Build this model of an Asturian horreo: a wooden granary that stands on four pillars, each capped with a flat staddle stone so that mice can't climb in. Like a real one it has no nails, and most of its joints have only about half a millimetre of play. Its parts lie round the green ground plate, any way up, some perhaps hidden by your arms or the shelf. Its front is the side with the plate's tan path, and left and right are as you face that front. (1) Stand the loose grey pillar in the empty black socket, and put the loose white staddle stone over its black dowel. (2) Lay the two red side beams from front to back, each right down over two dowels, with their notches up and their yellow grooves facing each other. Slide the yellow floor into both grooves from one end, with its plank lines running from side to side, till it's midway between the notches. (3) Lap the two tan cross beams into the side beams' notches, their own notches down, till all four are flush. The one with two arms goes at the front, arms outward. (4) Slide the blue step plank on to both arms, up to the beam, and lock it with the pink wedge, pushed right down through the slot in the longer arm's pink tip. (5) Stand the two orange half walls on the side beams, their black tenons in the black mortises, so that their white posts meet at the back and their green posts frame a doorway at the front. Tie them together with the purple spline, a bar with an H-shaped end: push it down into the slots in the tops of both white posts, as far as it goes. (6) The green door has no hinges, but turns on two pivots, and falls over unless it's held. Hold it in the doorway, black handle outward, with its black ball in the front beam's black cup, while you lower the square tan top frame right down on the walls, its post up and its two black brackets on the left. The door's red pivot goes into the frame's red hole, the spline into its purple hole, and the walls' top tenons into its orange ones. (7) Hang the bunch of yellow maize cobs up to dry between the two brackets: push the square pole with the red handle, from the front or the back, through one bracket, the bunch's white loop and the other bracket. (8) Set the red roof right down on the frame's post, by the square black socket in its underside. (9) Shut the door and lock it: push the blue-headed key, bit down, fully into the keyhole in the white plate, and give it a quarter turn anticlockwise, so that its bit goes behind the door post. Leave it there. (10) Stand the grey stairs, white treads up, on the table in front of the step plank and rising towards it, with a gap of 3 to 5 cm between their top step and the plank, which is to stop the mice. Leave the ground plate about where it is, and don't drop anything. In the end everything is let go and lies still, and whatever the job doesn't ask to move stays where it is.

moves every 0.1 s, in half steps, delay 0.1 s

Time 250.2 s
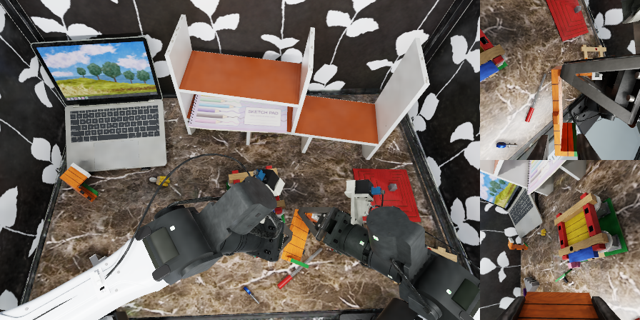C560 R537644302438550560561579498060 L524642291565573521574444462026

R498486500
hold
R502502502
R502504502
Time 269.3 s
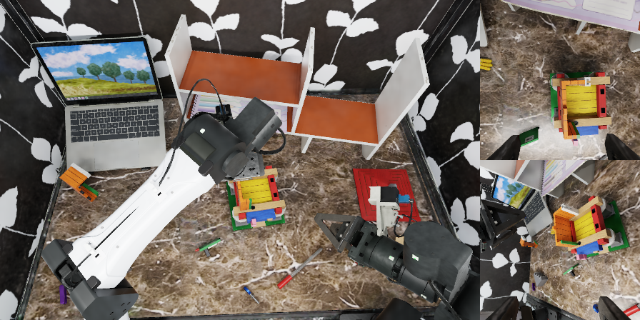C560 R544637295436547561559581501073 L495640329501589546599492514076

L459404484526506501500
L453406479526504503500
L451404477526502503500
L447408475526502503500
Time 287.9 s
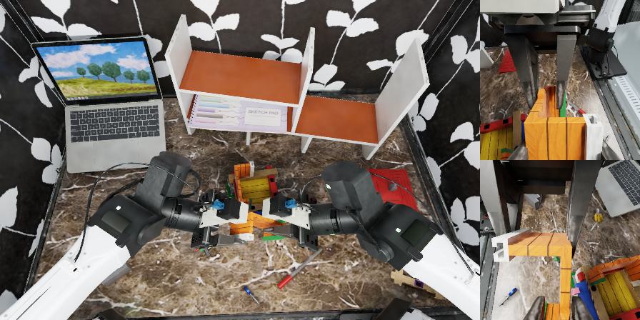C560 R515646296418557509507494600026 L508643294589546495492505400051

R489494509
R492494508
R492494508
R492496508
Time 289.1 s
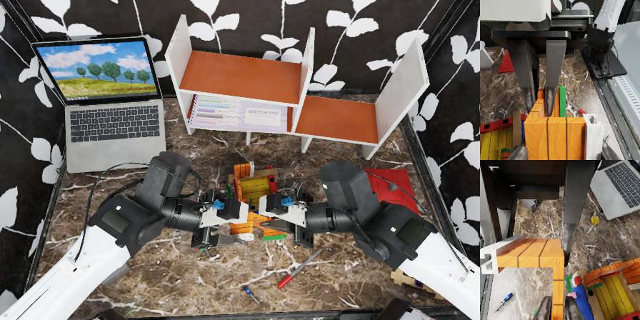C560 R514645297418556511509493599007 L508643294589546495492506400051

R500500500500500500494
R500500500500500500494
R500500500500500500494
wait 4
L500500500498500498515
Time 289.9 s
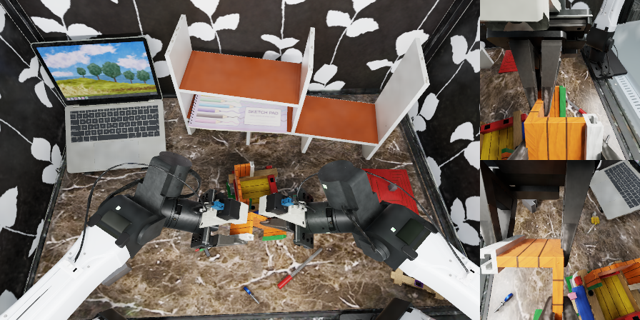C560 R514645297418555511509493599007 L508643294589546495492506401051

L500500500498500500515
L500500500500500500513
hold
hold
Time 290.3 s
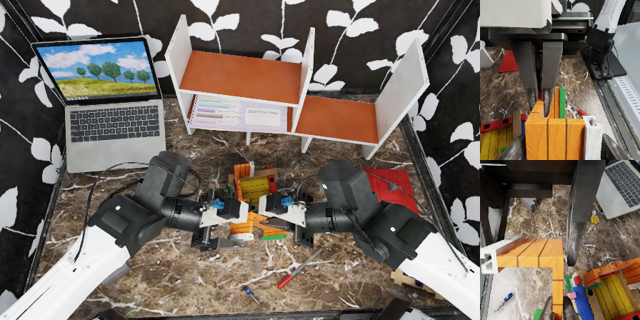C560 R514645298418556511509493599007 L508643294589545496493505400065

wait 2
L490496499
L478492501
L468486500
L464484500
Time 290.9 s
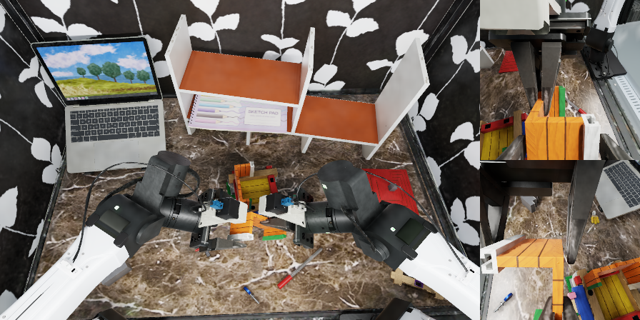C560 R514645298418556511509493599007 L506642294589546496493506400065

L468488496
L472492491
L476496491
L476496491
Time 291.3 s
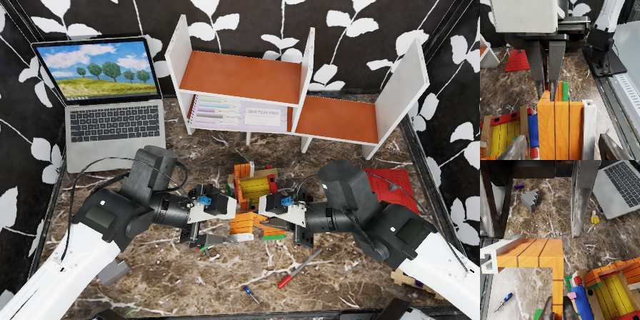C560 R514645298418556511509493599007 L502640295589546497493507401065

L478494493
L478494493
L482494493
L488498493
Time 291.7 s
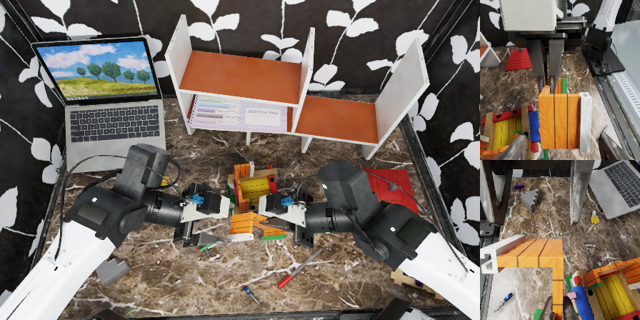C560 R514645298418556511509493599007 L499638295589546497492508401065

L492502494
L494502494
L494502496
L494502496
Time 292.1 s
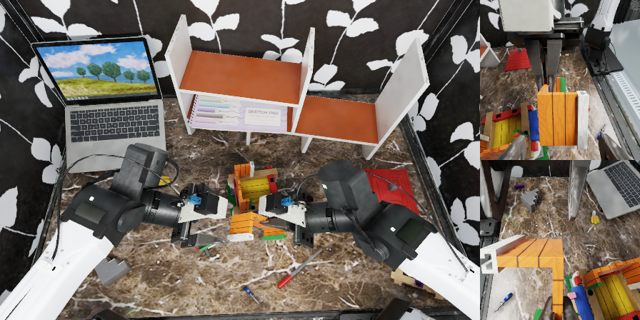C560 R514645298418556511509493599007 L499638294589546496492507401065

L496502498
hold
hold
hold
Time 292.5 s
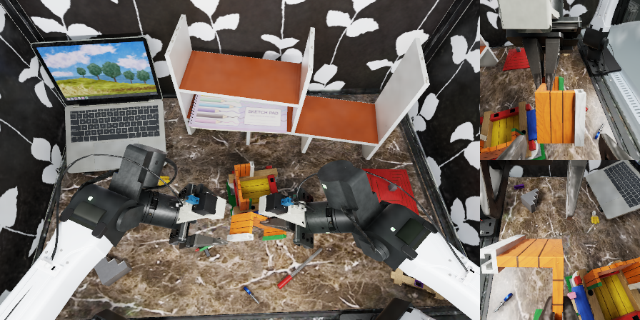C560 R514645298418556511509493599007 L498638294589545495491506401065

hold
hold
R508506508492512496494
R517514519485526489494
R526520529477540483494
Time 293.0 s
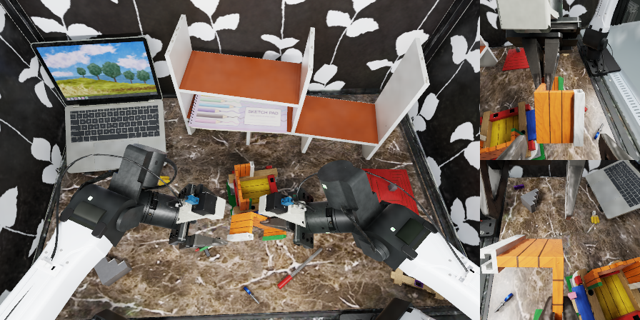C560 R514646298418557512512496599007 L498638294589545495491506401065

R532522538473550479494
R543520552469564474494
R553520561465576472494
R568514576460590468494
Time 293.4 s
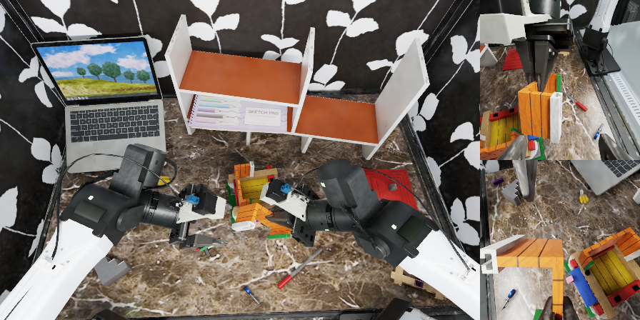C560 R518648303429567522536507593007 L498639294589545495491506401065

R584510585458602468494
R591504593460608466494
R599504591460610466494
R585520587460604462494
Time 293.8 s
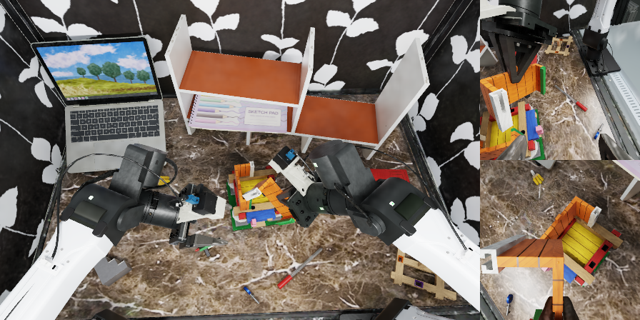C560 R526646316452580535574515565007 L498639294589545495491506401065

R570534582458596460494
R544554568460578460494
R529566558464562460494
R518564543474546467494
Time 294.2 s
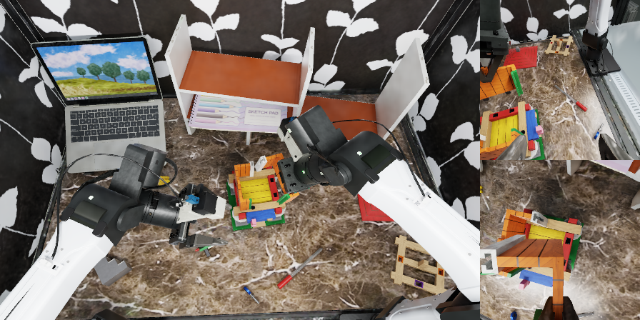C560 R527652329478593531595512530007 L498639294589545495491506401065

R508556536482532471494
R502544528491522481494
R493538520499512488494
R495534510501506490494
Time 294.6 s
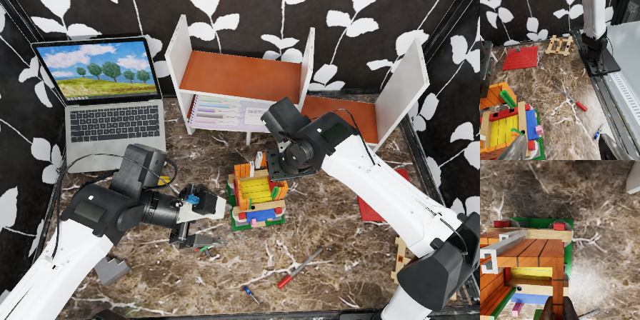C560 R525660333489596524598507518007 L498639294589545495491506401065

R494534508503504490494
R502540504499504488494
R506548498497502486494
R506542496497502488494
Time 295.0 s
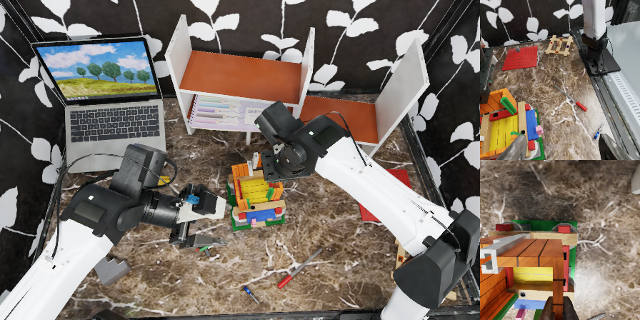C560 R523662334489596526598506518007 L498639294589545495491506401065

R506534498497502488494
R506524500499500490494
R506522500498500492494
R506520500498500492494
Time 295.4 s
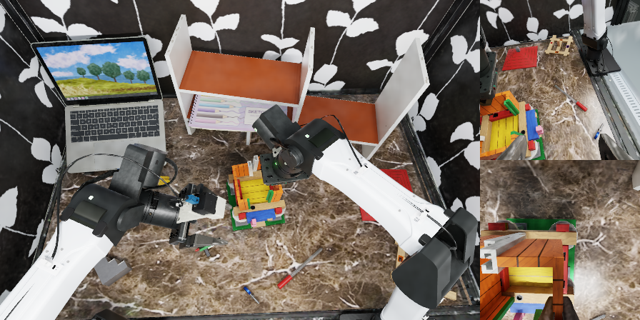C560 R523663333491596525598505517007 L498639294589545495491506401065

R506520500498500492494
R504518500498500492494
R504516500498500494494
R504510498
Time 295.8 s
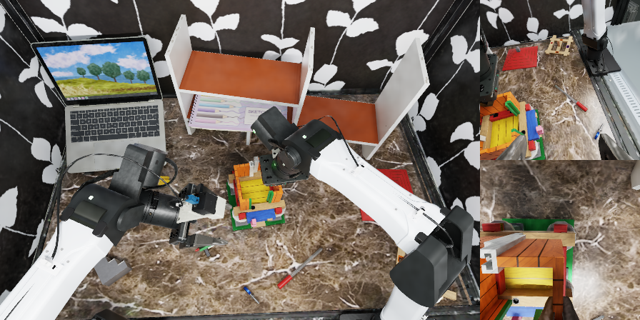C560 R524665334494597525598502517007 L498639294589545495491506401065

R502502498
hold
R502496502
R502496502
R502496502
R502496502
R502496502
R502496502
R502496500
R502496500
R502500502
R502504502
R502504502
R502504502
R502504502
R502504502
R502504502
R502504502
hold
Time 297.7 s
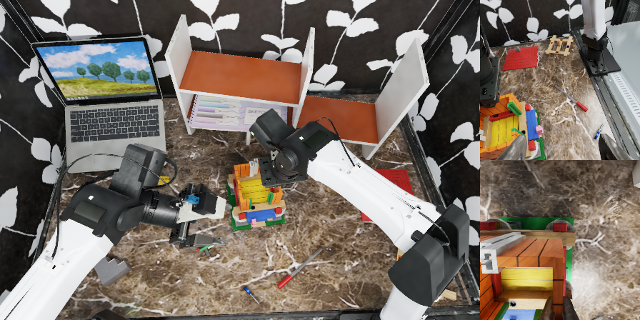C560 R524667333494597525598502517007 L498639294589545495491506401065

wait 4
R500500498500502498494
R498500496
R500502498
R500504498
R500506498
R500506498
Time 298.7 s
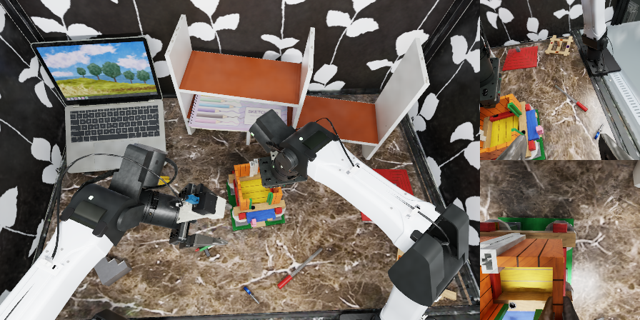C560 R524667333494597525598502517007 L498639294589545495491506401065

R500508498
R500508498
R500508498
R500504498
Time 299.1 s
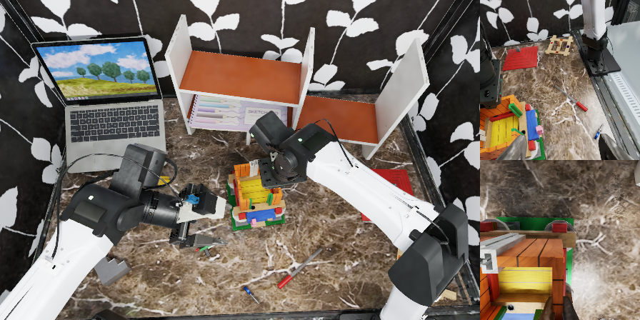C560 R524668333494597525598501517007 L498639294589545495491506401065

hold
hold
hold
hold
hold
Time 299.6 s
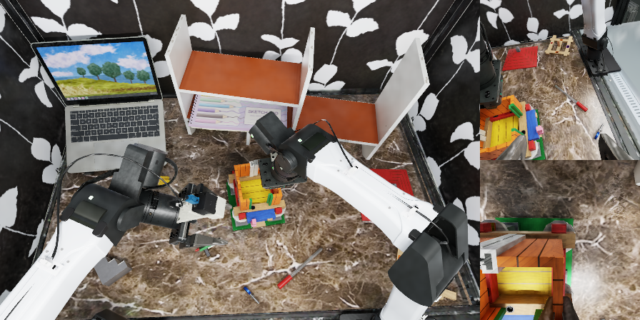C560 R524668333495597525599501516007 L498639294589545495491506401065

hold
hold
hold
hold
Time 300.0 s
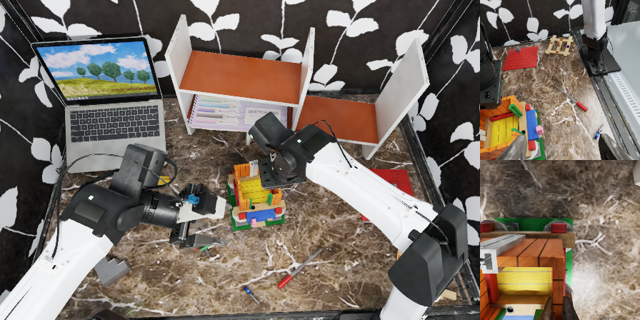C560 R524669333495597525599501516007 L498639294589545495491506401065

R502506500
R504510504498502500494
R504512502
R504512502
R504510502
R504506502
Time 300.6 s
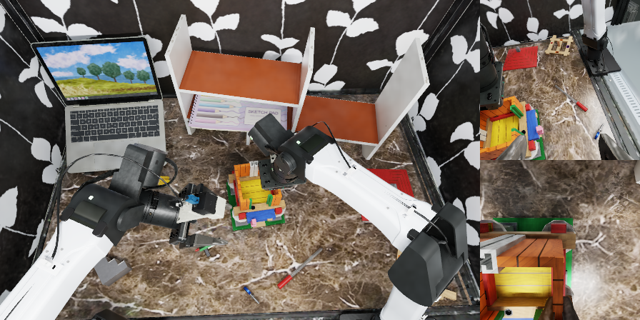C560 R524670333495597525599501516007 L498639294589545495491506401065

R504506502
R504506502
R504506502
R504506502
R502506502
R502506500
R500506500
R500506500
R500506500
R500506500
R500506500
R500504500
R500504500
R500506500
R500504500498500500514
R500502500500500500514
R500500500500500500512
R498494502
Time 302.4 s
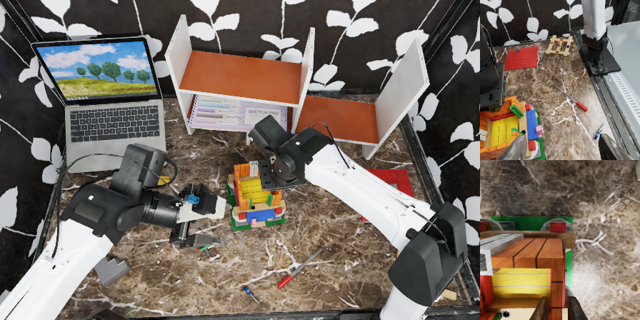C560 R524671333496597524599500516019 L498639294589545495491506401065

R498490504
R498490504
R498490502
R498490502
R498490502
R498490502
R498490502
R498490502
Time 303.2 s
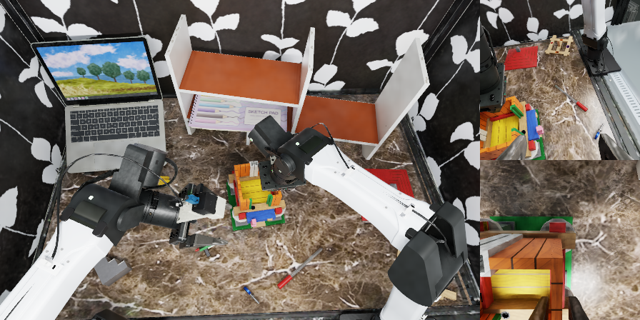C560 R524671333496597525599500516020 L498639294589545495491506401065

R500492502
hold
hold
hold
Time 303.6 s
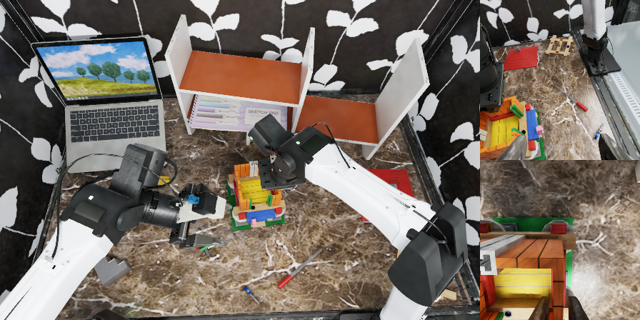C560 R524670333495597525599501516020 L498639294589545495491506401065

hold
hold
R504492494498500498500 L472512506504490506471
R507484488496500498500 L443524511509482515471
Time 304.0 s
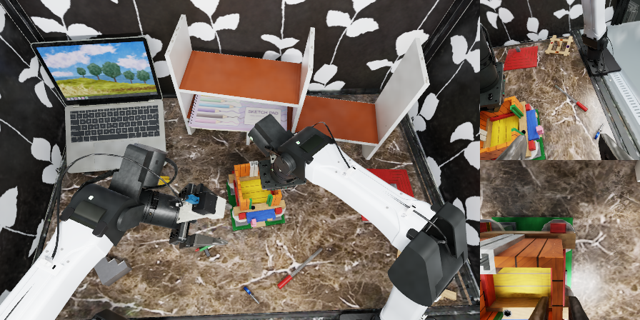C560 R524670333496597525599500516020 L498639295589546496492506400055

R509474484 L399540517513466523481
R509470480496500498500 L369554511514456531500
R505460480 L351566506510448535500
R501448480500500502500 L348572502506444534500
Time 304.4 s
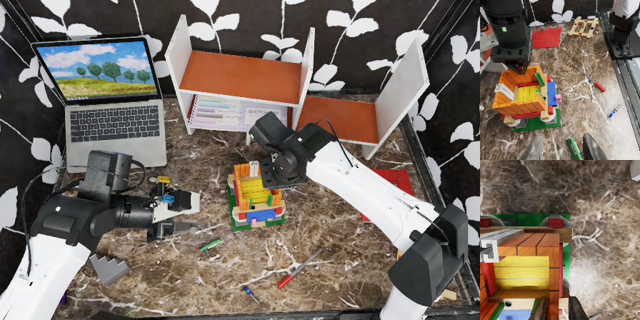C560 R525666332497597523599499516020 L478643301581554523517516403037

R493432482505498510500 L348578494498442534500
R489424477509496517500 L350580488492440532500
R486406469515492525500 L353582476487438527500
R482388465520490531500 L358582468483436523500
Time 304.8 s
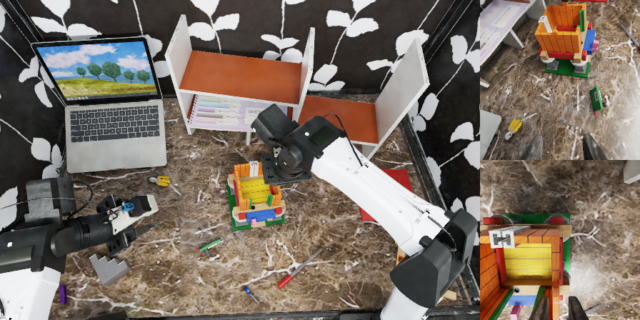C560 R525658331492596525599504515020 L451653303557565550550521416037

R482380459524490533500 L360584456479434519500
R482384457524488533500 L365582449477434517500
R484392457522488533500 L369582435475430511500
R486398459522488533500 L376582425474428505500
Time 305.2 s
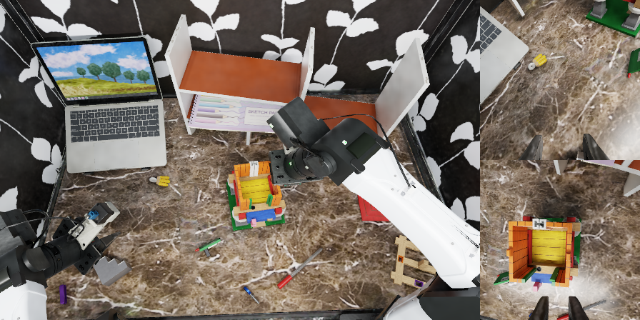C560 R524641325477591535596517520020 L425665297527574561579519442037

R488400457522488533500 L385580412474424501500
R488398455522488533500 L391578406476424497500
R491400451522486535500 L402578393478420493500
R493400452522486535500 L410578385481418489500
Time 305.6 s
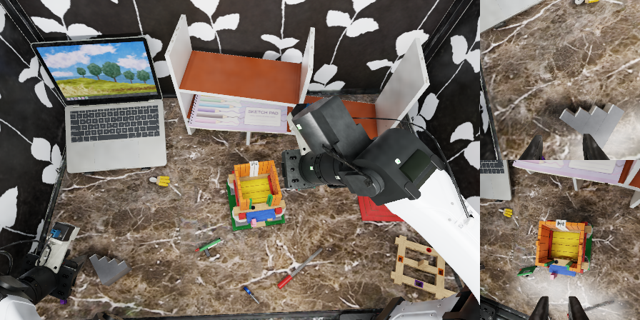C560 R525626318463583542592528527020 L404676281498581558598514484037

R493398450522486539500 L424576380483418485500
R493398448522486539500 L434572380487418485500
R491396451520486543500 L450570419493438490500
R487394453520484545500 L464572458498456494500
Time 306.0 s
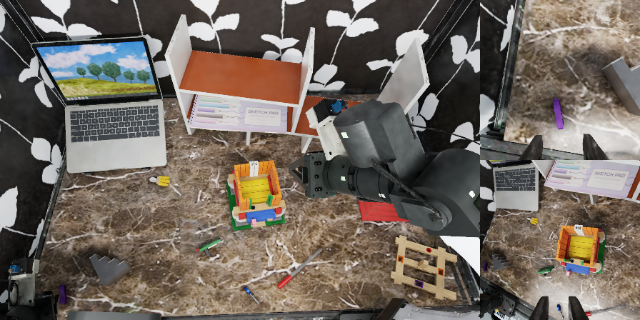C560 R527612311448570548585540534020 L391687261480586546595506529037

R461416478512484543500 L494566500500482492500
R440436501506486540500 L515560517501494488500
R427466512500486530500 L517538517500500492500
R425492514497486522500 L513522513500500494500
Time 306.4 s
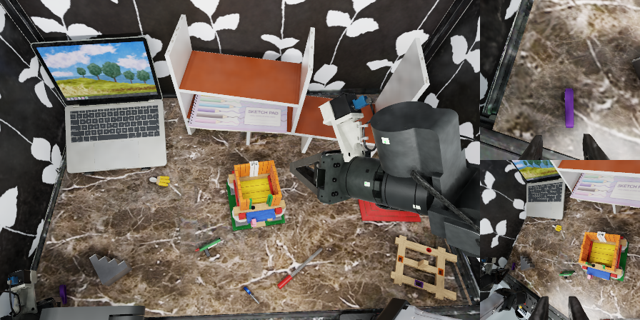C560 R523604309435560546576553539020 L391696262481587545594502535037

R431502508497484516500 L510512505
R436504501497484514500 L512510505
R442506497497486510500 L514510505
R446512495498486508500 L516512505500502494500
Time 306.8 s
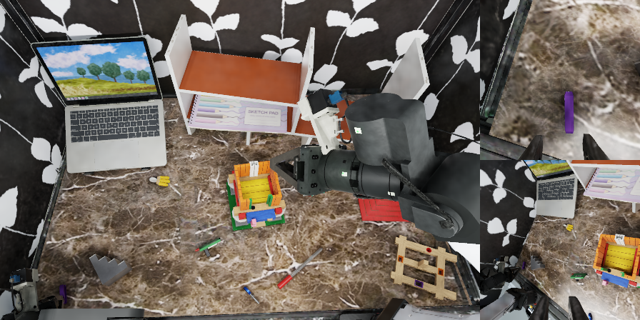C560 R515606310430559540572557540020 L390696262480587545593503536037

R450514495498488508500 L514510503
R454512496500488508500 L512508501
R458512496500488506500 L506504500
R460512496500490506500 L504502500
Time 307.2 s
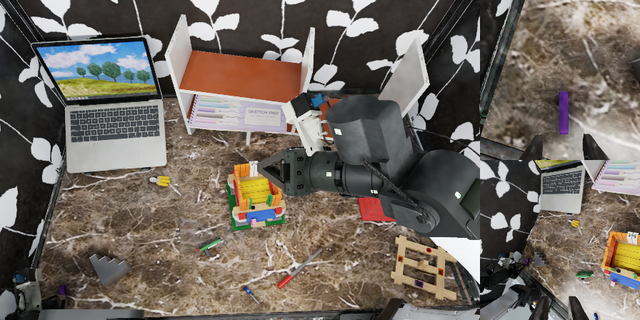C560 R511608309429560536570558541020 L391697262482587545593501536037

R464514496500490504500
R466514494500490504500
R472510496500492504500
R476506497502494504500
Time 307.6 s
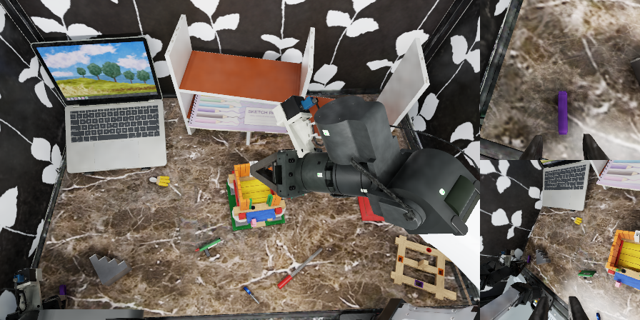C560 R509610309428561533569559542020 L391697262482587545593501536037

R478504497502494504500
R480502497502494504500
R480502499502494504500
R480502499502494506500
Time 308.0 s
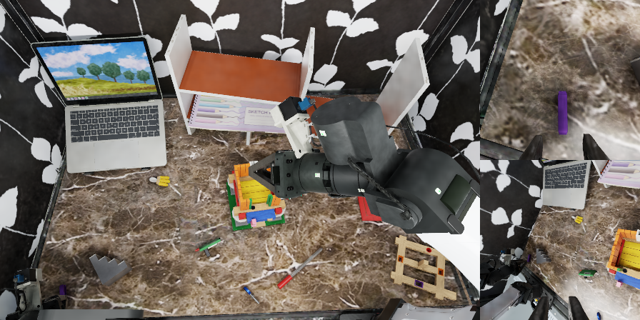C560 R508610309428561533569559542020 L391697262482587545593501536037

R484502499502496504500
R490500499
R494496500
hold
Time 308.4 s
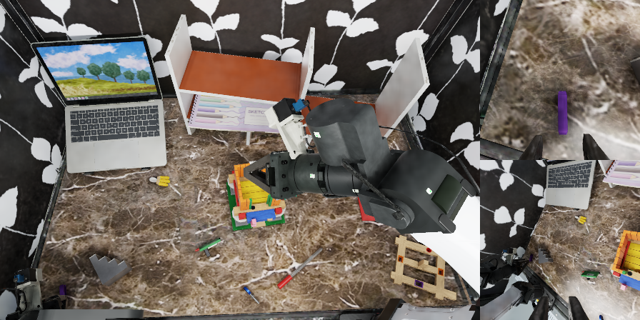C560 R506611309426559532567560544020 L391697262482587545594501535037

hold
hold
hold
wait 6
L498512508502500500489
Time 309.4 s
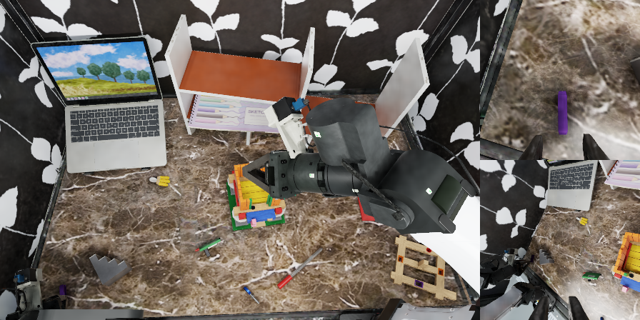C560 R506610309426559532567560544020 L391697262482587545594501535037

L495522514502500500489
L495528518502498500493
L491524518
L485518513502496504500
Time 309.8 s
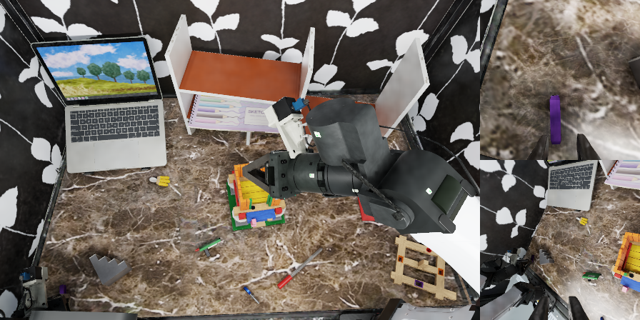C560 R506610309426559532567560544020 L393701265485588546594499533027

L483514509500494504500
L484514507500494504500
L488514507500496504500
L488516507
